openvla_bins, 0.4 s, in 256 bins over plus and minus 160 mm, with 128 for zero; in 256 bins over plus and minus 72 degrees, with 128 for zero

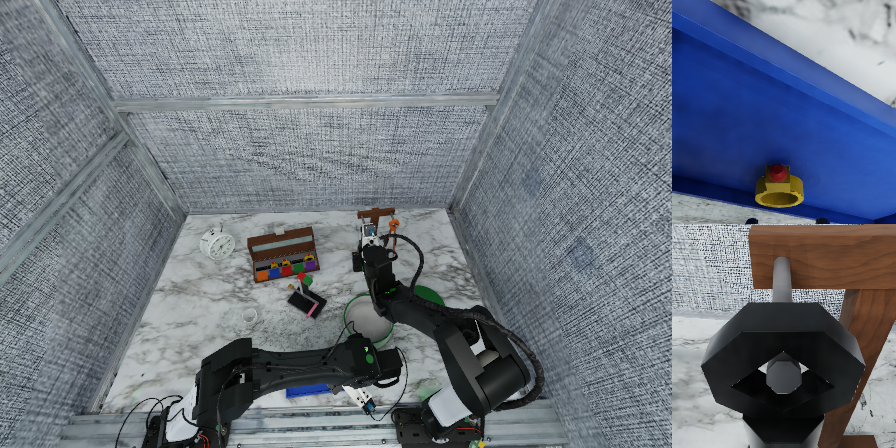R 88 59 837, -11 -53 84, 99 -11 7, 20. L -2 379 729, -23 39 89, -77 49 -41, 26. Camera 846, -1 -66 -76

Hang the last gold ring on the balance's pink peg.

128 129 129 128 128 128 0 124 136 137 128 126 128 73
